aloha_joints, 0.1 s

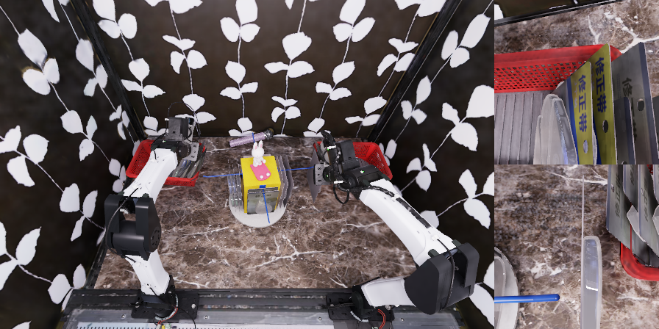R joints 20 80 73 -40 10 11, 373 -203 219, 67 5 -74, 8 -100 0, 2. L joints -4 101 89 -34 -8 8, 495 285 195, 68 8 -73, -8 -98 -19, 19. Camera -129 55 874, 63 0 -78, 1 -100 1
[-0.075, 1.763, 1.559, -0.586, -0.142, 0.131, 0.20, 0.344, 1.403, 1.270, -0.706, 0.178, 0.191, 0.03]

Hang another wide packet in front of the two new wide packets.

[-0.074, 1.760, 1.544, -0.573, -0.144, 0.129, 0.21, 0.348, 1.403, 1.265, -0.705, 0.176, 0.191, 0.00]
